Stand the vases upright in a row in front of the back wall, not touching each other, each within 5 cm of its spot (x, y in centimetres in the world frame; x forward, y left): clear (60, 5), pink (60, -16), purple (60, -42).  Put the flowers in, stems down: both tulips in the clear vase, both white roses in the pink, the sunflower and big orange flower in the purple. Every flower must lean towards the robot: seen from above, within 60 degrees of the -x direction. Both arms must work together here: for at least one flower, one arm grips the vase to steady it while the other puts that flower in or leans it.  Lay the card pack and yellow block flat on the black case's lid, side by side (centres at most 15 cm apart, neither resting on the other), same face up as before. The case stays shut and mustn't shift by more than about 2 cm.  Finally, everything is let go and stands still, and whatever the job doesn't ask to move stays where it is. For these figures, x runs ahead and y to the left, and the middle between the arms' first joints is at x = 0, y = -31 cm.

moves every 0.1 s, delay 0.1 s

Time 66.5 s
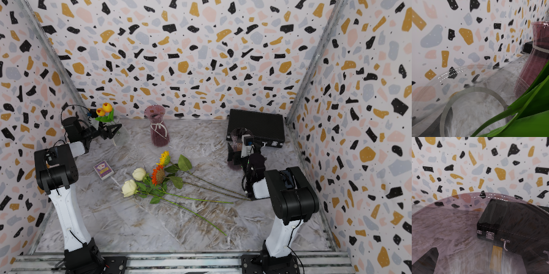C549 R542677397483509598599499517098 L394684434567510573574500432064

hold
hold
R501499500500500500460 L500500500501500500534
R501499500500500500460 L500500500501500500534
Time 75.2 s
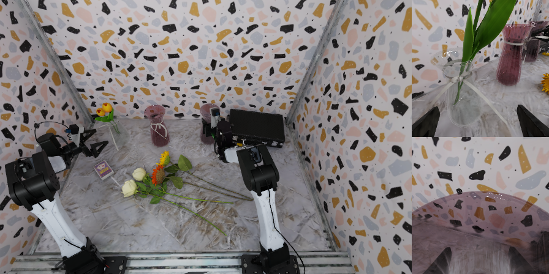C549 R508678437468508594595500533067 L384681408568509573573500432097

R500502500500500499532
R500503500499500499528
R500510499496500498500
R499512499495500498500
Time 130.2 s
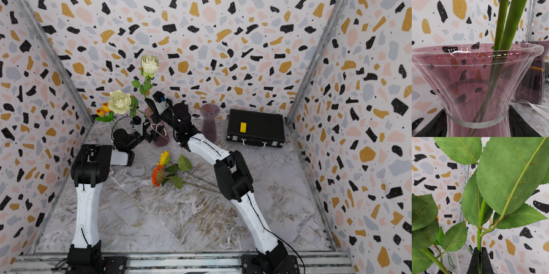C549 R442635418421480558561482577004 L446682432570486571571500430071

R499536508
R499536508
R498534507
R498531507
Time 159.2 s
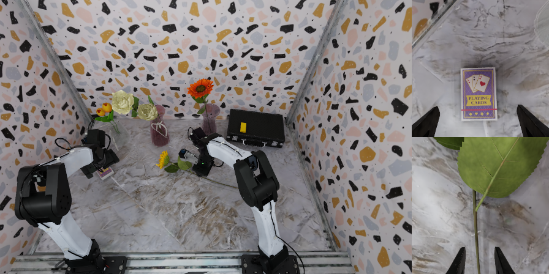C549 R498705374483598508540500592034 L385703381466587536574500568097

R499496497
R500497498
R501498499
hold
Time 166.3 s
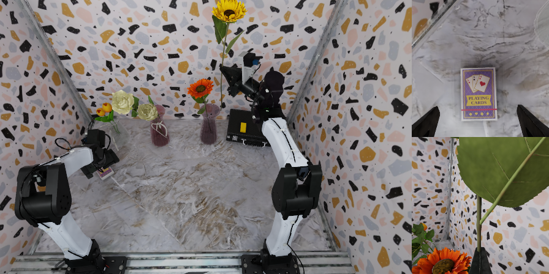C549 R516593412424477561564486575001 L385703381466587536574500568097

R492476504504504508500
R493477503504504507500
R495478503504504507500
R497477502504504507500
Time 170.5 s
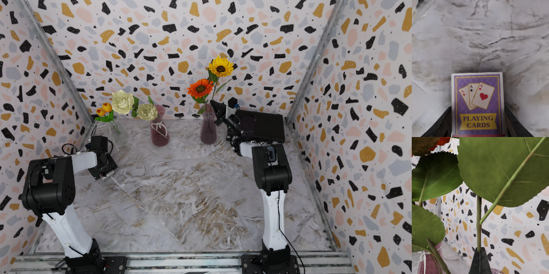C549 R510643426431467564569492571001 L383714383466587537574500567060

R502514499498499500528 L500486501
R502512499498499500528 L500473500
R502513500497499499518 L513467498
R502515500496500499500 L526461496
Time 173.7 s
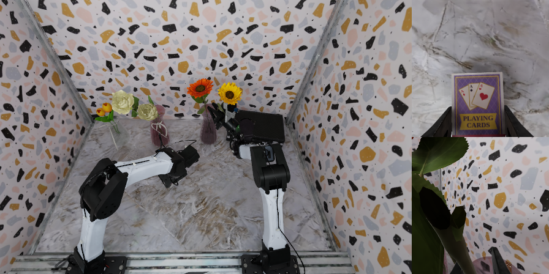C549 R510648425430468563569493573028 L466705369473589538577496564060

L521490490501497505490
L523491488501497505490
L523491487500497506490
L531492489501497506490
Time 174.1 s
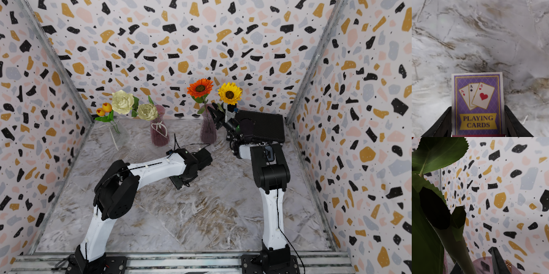C549 R510648425430468563569493573028 L478705367474589538577496564060

L521492490501497506490
L517496487500497506490
L512498489500497507490
L513500492500497506490
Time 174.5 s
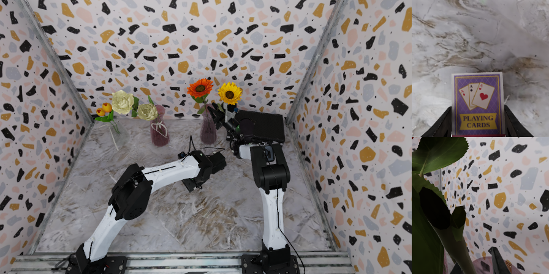C549 R510648425430468563569493573028 L490706365474589538577495564060

L505499493500497506490
L497502492500498506490
L492503493500498506490
L491505496501498506490
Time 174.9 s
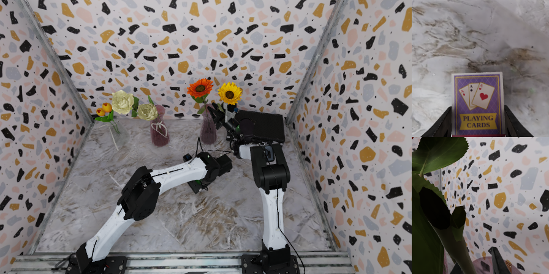C549 R510648425430468563569493573028 L494708364473589537576496565060

L491505496501499506490
L491508496501499506490
L492507496501499505490
L493507497501499505490
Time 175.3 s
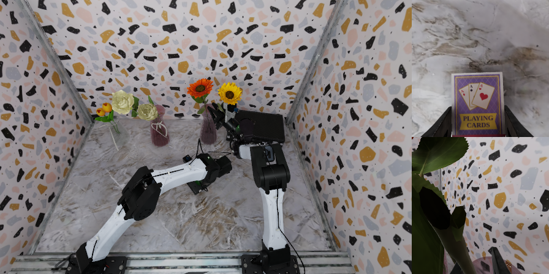C549 R510648425430468563569493573028 L493711364472589537576496565060

L494508497501499505490
L494508497501499505490
L493506497501499505490
L492503497501499505490
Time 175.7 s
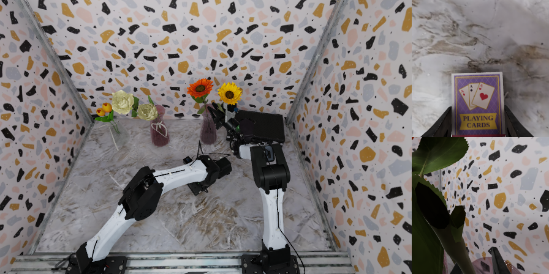C549 R510648425430468563569493572028 L494713364472589537576496565060

L493500497501499505490
L493500497501499505490
L493500497501499505490
L493500497501499505490
L493500497501499505490
L493500497500499504490
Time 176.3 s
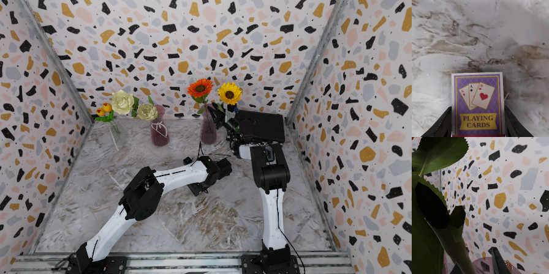C549 R510648425430468563569493572028 L493714364471588538575496566060

L494499497499500503490
L495499498
L497499499
L498499500
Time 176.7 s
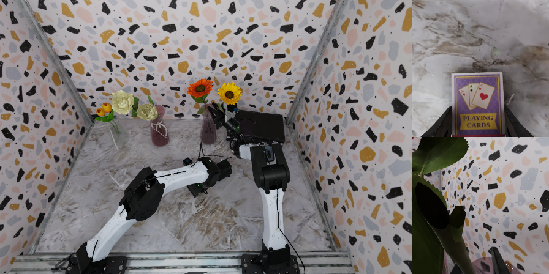C549 R510648425430468563569493572028 L492714363469587538575499566060

hold
hold
hold
hold
L501498500
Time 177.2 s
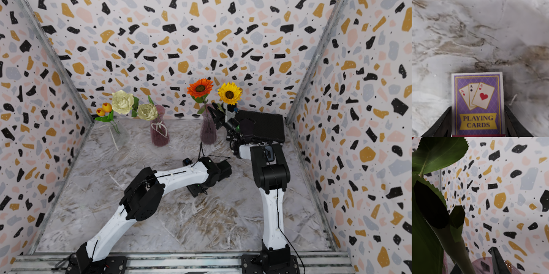C549 R510648425430468563569493573028 L492714363468587537575500566060

L501498500
L502498501501500499539
L502498501501500499539
L502498501500500499532
L502498501
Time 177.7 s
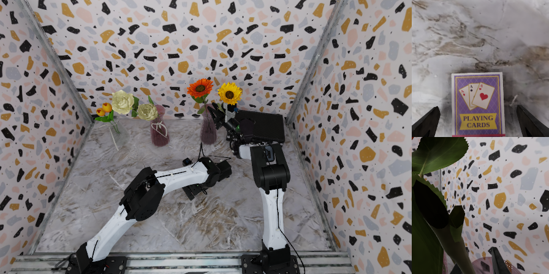C549 R510648425430468563569493573028 L491714363468587537575500566097

L502498501
L502498500
L502498500
L502498500
L502498500
R512500490 L502498500
R523501480 L502498501
R522500479 L502498501
R528495474 L502488500
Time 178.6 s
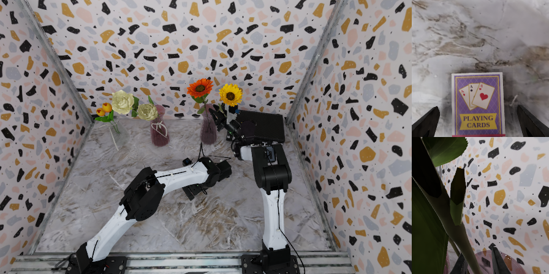C549 R512650423430470565569495572028 L491714363468587537575500566097

R528492470503499500500 L502478500
R528495467503499499500 L500473499
R521502463498499495500 L494466497500502501500
R513510459493498492500 L488460494500504502500
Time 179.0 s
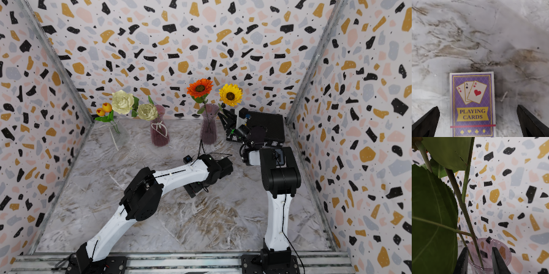C549 R522650416431471566570496571028 L493710364469587538575498566097

R505514461491498491500 L487460495500505502500
R496521466490498489500 L475466494502508502500
R491532471488500488500 L462479491502510503500
R487543471485501486500 L453488491503512504500
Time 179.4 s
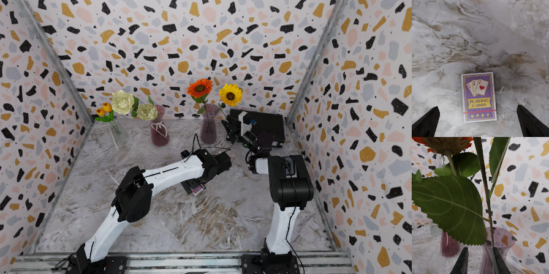C549 R524650405429480567569496572028 L489699361471587540579498561097

R484545472484501486540 L457489499505512501500
R481543473485501485540 L461490505507513500500
R482542474485502485540 L463492505507513499500
R484542474484503485532 L463492504507514500500
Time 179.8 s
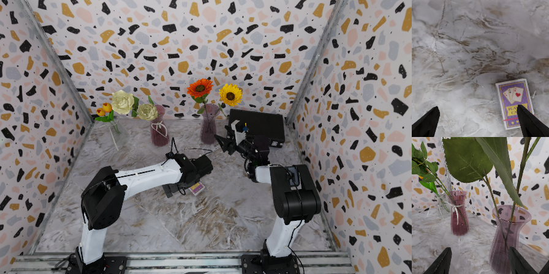C549 R518659396427499569569498573072 L472696357473586543585501552097

R484543474484504485522 L463492503508514500500
R485542474484504485507 L463491503508514500500
R486543473484503484500 L462491503508515500500
R488543472484503484500 L462490504508515501500
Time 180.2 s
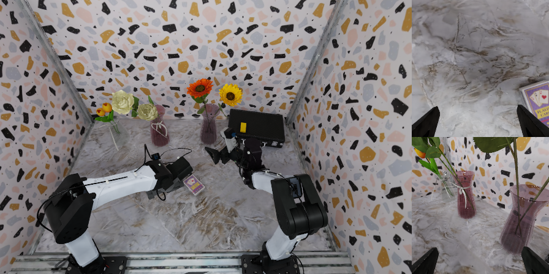C549 R512667388429517569570500572098 L458694354478585549591500541097

R489542471484503484500 L462491503507515501500
R488542469484503484500 L464492502506516501500
R488542467484503484500 L465493500506516500500
R488542466484503484500 L465494499505517500500
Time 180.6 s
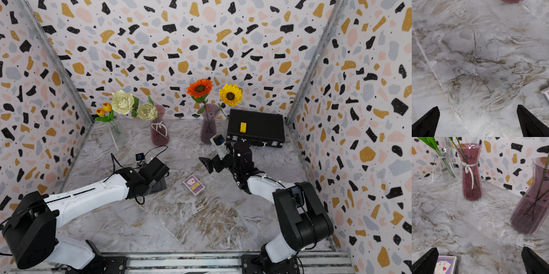C549 R506675381434535566571500570098 L443691353483581555595500530097

R489543465484504484500 L466495499505517500500
R490544465484504484500 L466495499505517501500
R490543466484504484500 L468497498505518501500
R497533476488504488500 L483498501503515501500
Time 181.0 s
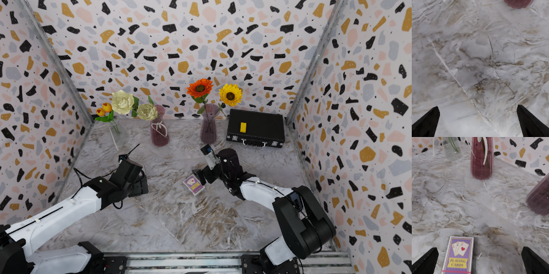C549 R499684370441553560571500570098 L428689350488579560598500519097

R498530481489504489500 L490499502503514500500
R497527486490504491500 L494499504503513500500
R494526487490504491500 L491500502503511499500
R491525487491502492500 L491498503504509499500
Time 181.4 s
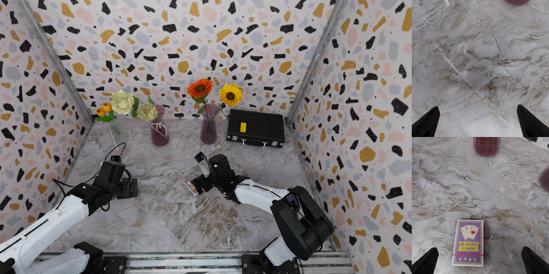C549 R497692364448565556573500568098 L421688349493579561600501510097

R494524489492503492500 L496498504504508499500
R498519493494502494500 L501500504503507499500
R499517496495502495500 L504501505503505498500
R499516498495501496500 L504501505503504498500
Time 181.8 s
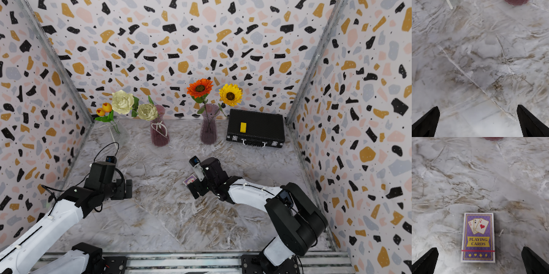C549 R494696361453572552574500567098 L417688349496579562600502504097

R497517499495501496500 L504501505503502498500
R496518498495500496500 L503500506504501498500
R496518497495500496500 L503500506504501498500
R497517497495500496500 L503499505503501498500
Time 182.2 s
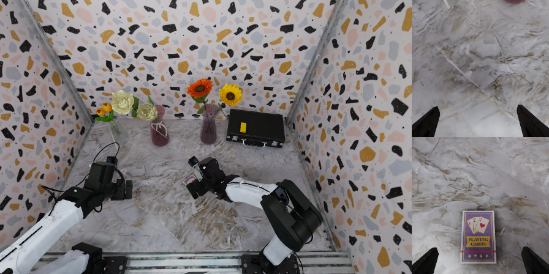C549 R494699361456575550575500566098 L418688348497579562600502503097

R498514497496500497500 L502498505503501498500
R499511498497500498500 L501497504
R499509497 L501499502
R499508498
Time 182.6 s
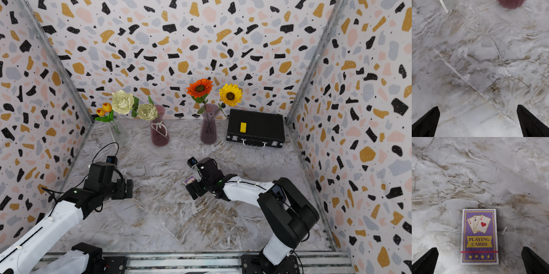C549 R493701361457577548575500566098 L418688350499577564600500502097

R498508498
R498508498
R499507498
R499504499
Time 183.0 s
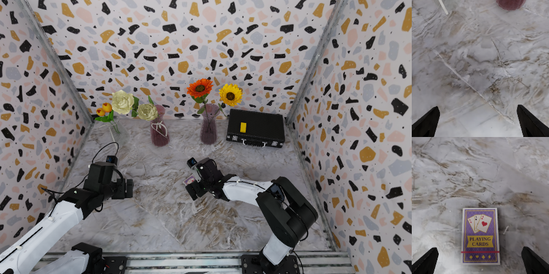C549 R493702360458578547575500566098 L419688350499577564600500502097

hold
hold
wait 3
R498509503
R496518505
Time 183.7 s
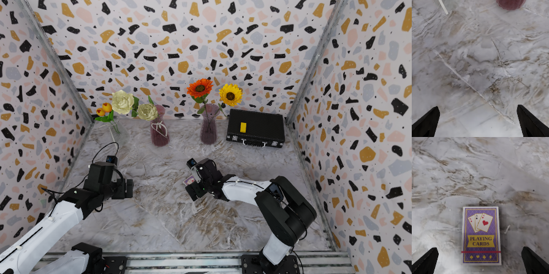C549 R493703360458578547575500566098 L418688350499577564600500502097

R495523507
R494521508
R494516508503500502500
R493514508503500502500
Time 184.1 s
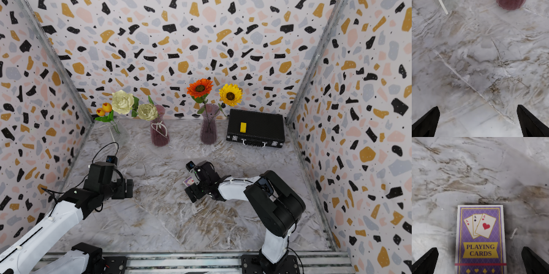C549 R492711362460580545575500566098 L418688350499577564600500502097

R495509506503500502500
R497504504
R499499503
R499498502
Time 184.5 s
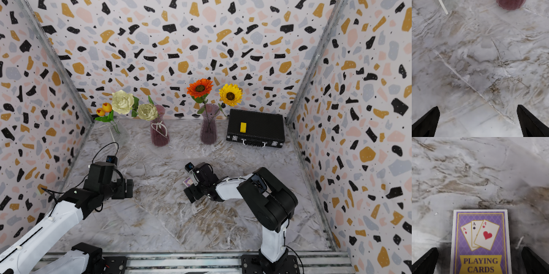C549 R491714363459579546575500566098 L418688350499577564600500502097

hold
hold
R501500499501500500460
R502501498500500500460
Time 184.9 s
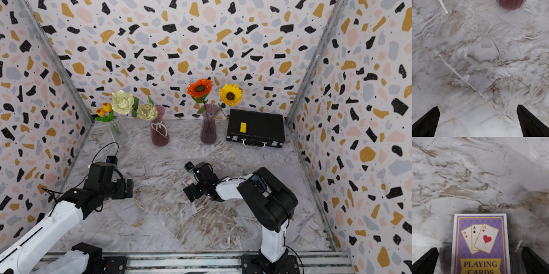C549 R490713364458578547575500566089 L418688350499577564600500502097

R503502498499500499460
R502502497499500499460
R502502497499500499460
R502502497499500499460
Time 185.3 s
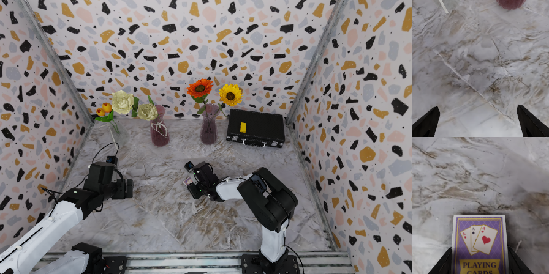C549 R490713364458577548575500566060 L418688350499577564600500502097

R502489498
R502475497
R514465507499505499490
R523456520501510501490
R528459533503512502490
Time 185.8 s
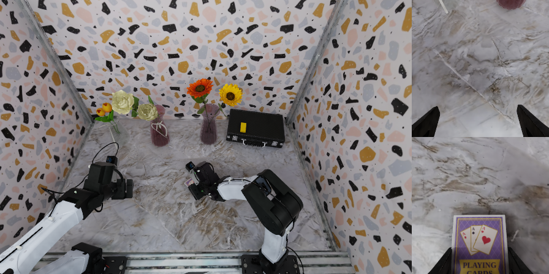C549 R493710362461580545576500566060 L418688350499577564600500502097

R534466539503513502490
R535474537502511501490
R524478528502507501490
R522477529503506502490
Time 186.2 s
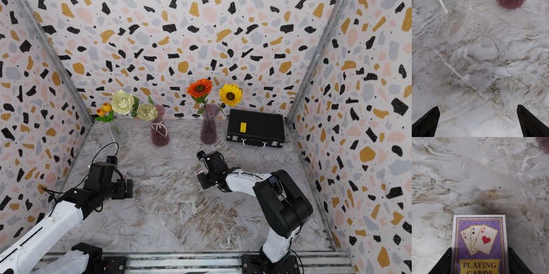C549 R504705371468580550584500554060 L418688350499577564600500502097

R523476531504505502490
R529475536504506502490
R523477531504505502490
R522480531504504502490
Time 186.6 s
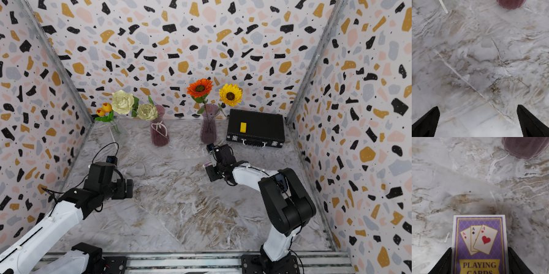C549 R514701379473580554589499546060 L418688350499577564600500502097

R522483530503504501490
R527484534502505501490
R524486530502505501490
R524486530502505501490
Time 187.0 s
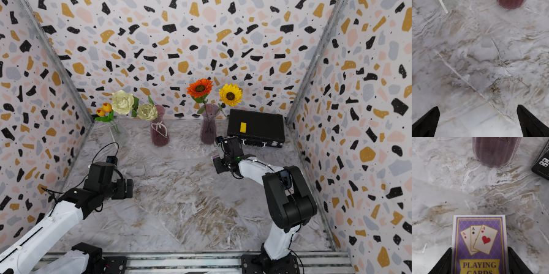C549 R523699387477579557592499539060 L418688350499577564600500502097

R525487530502505501490
R529486534502506501490
R525486530502505501490
R525485529502505501490
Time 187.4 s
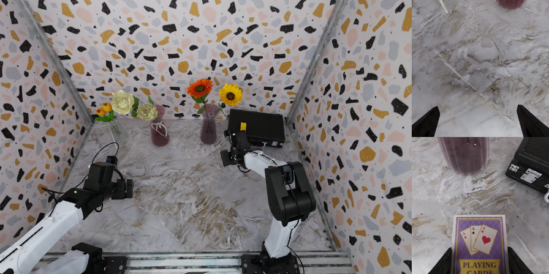C549 R532697395482579559595499531060 L418688350499577564600500502097

R525485530502506501490
R531485534502507501490
R526486529502506501490
R527486528502506501490
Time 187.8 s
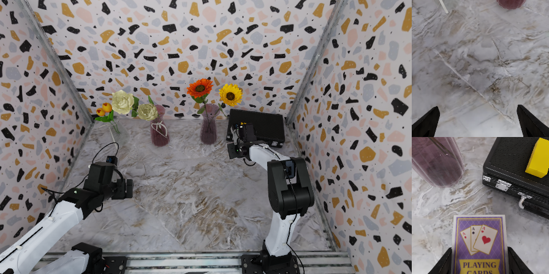C549 R540695403487579560597499523060 L418688350499577564600500502097

R528485529501507501490
R533483534502508501490
R528485528502507501490
R529486526501507501490
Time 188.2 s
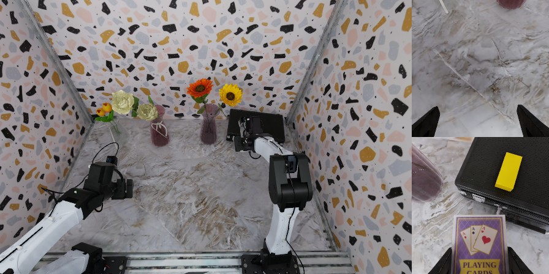C549 R549693411491578561599499516060 L418688350499577564600500502097

R530486527501508501490
R535485533501509501490
R530486526501508501490
R531487525501508501490
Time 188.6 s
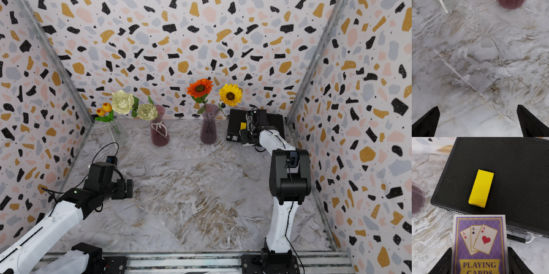C549 R558690418495578562600499508060 L418688350499577564600500502097

R531488525501508501490
R536487531501509500490
R531489524501508500490
R533490523500508500490
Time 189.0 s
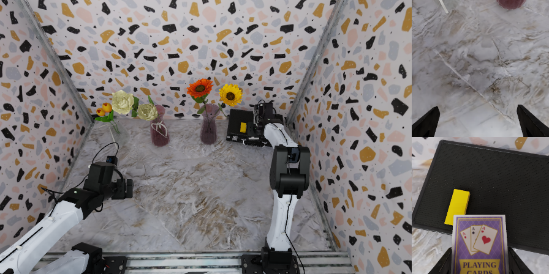C549 R566688426500578563600500501060 L418688350499577564600500502097

R534491524500509500490
R538490530501510500490
R532493521500509500490
R530501516499510501490
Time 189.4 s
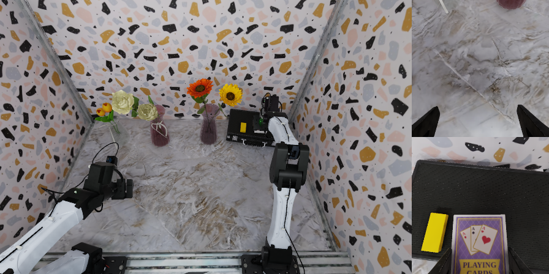C549 R575686435505577563600499493060 L418688350499577564600500502097

R526507513499510501490
R521506513500509501490
R516510508500507500490
R512510504501504500490
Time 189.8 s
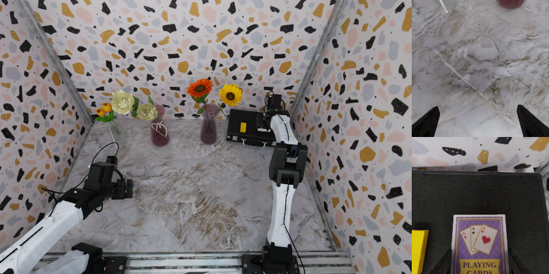C549 R580690439509579561599500486060 L418688350499577564600500502097

R510508504502503500490
R509506505503502500490
R509504506503502500490
R509502508504502499490
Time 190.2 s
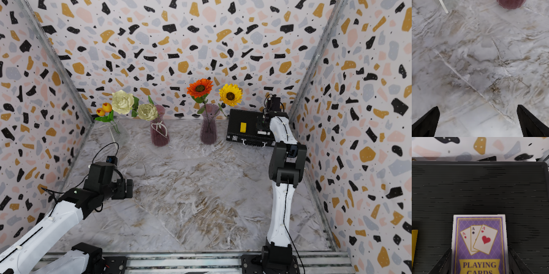C549 R581694438509580559599500484060 L418688350499577564600500502097

R509504507504502499490
R509507506504502500490
R509508506503502500490
R509504507504502500490
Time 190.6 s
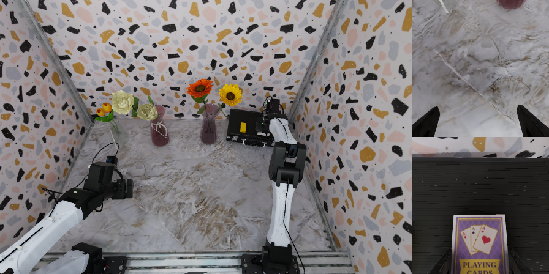C549 R581696438510580559599500484060 L418688350499577564600500502097

R509501507503502500490
R509501506503502500490
R509501505
R508501505
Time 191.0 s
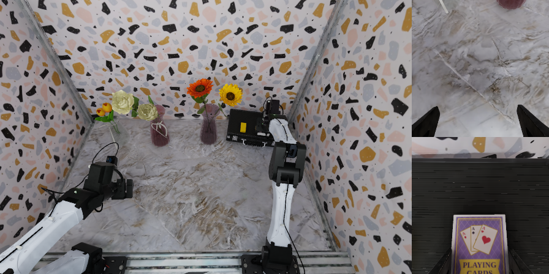C549 R581697438510579560599500484060 L418688350499577564600500502097

R508501505
R508501504
R506500503
R503500502
